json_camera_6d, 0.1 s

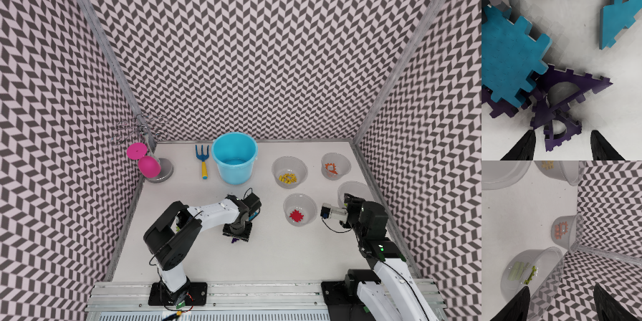R 401 161 808, 8 -38 92, 1 -93 -38, 64. L -11 309 873, 1 63 77, 96 20 -19, 55. Camera 892, -1 -63 -78
{"right": {"position": [0.401, 0.161, 0.808], "rotation": [-0.997, -0.042, 0.067, 0.014, -0.926, -0.378], "gripper": 0.064}, "left": {"position": [-0.011, 0.309, 0.873], "rotation": [0.275, -0.746, 0.606, 0.961, 0.204, -0.186], "gripper": 0.055}}

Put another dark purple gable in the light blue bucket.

{"right": {"position": [0.402, 0.160, 0.806], "rotation": [-0.997, -0.046, 0.069, 0.016, -0.921, -0.390], "gripper": 0.064}, "left": {"position": [-0.011, 0.311, 0.879], "rotation": [0.276, -0.746, 0.605, 0.961, 0.209, -0.181], "gripper": 0.054}}
